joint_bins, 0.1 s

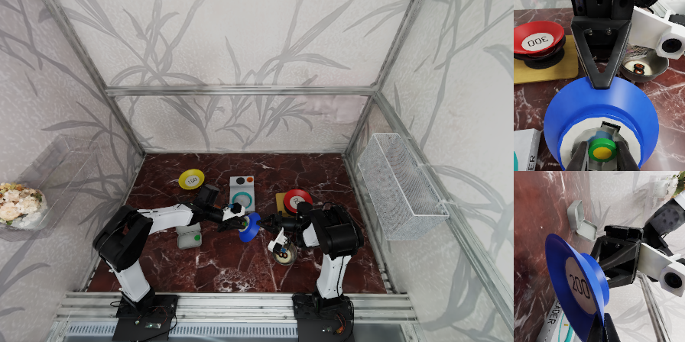R joints 12 109 25 67 -73 -105, 274 -87 102, 9 99 -8, 3 8 100, 3. L joints -32 105 56 -2 51 44, 277 -17 86, -8 -86 -50, -100 8 2, 23. Camera -107 -85 905, 63 1 -78, 1 -100 -1

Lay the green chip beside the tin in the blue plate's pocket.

128 128 128 128 128 128 0 128 128 128 128 128 128 42
